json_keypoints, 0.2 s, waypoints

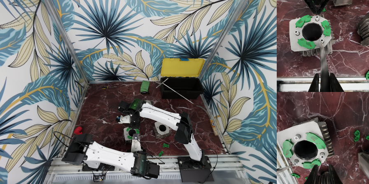R 206 82 139, 3 5 -100, 100 -9 2, 19. L 69 69 133, 65 -1 -76, 2 -100 2, 17. Camera -102 69 880, 62 -2 -78, -2 -100 1
{"right": {"points": [202.6, 75.8, 259.0, 186.4, 83.8, 138.7, 225.7, 80.2, 139.6]}, "left": {"points": [-8.8, 69.4, 224.1, 69.6, 50.2, 133.4, 68.8, 87.3, 132.5]}}

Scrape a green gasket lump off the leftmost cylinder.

{"right": {"points": [205.8, 84.4, 232.5, 186.0, 85.6, 112.4, 226.3, 81.9, 112.6]}, "left": {"points": [-10.3, 63.4, 207.6, 69.0, 59.7, 117.1, 68.5, 79.7, 118.1]}}
